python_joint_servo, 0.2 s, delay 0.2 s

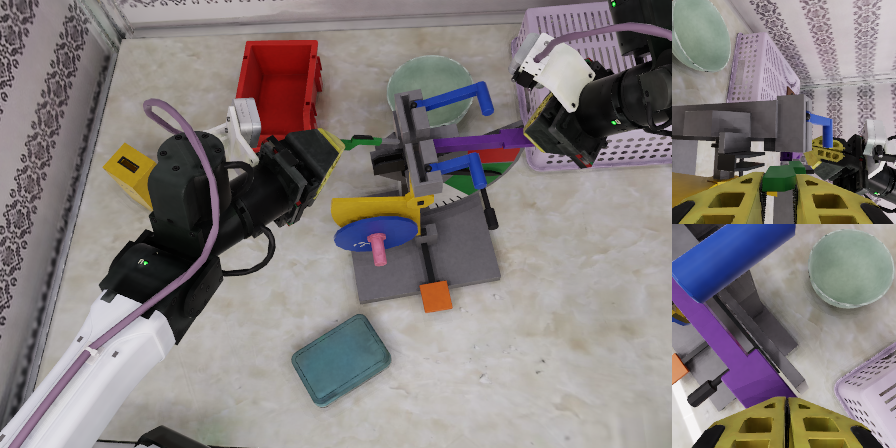R joints 17 103 101 -59 -26 -38, 395 -111 227, 28 53 -80, 88 -48 -1, 0. L joints -20 67 50 -3 22 -71, 340 114 272, 69 -64 -32, 9 -37 93, 13. Camera -2 15 853, 40 14 -91, 6 -99 -13
right.servo_j([0.290, 1.806, 1.756, -1.030, -0.446, -0.663])
right.gripper.move(0.000)
left.servo_j([-0.358, 1.163, 0.870, -0.045, 0.390, -1.235])
left.gripper.move(0.013)

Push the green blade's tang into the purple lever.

right.servo_j([0.299, 1.782, 1.623, -0.960, -0.425, -0.664])
left.servo_j([-0.358, 1.163, 0.870, -0.047, 0.390, -1.235])
left.gripper.move(0.000)
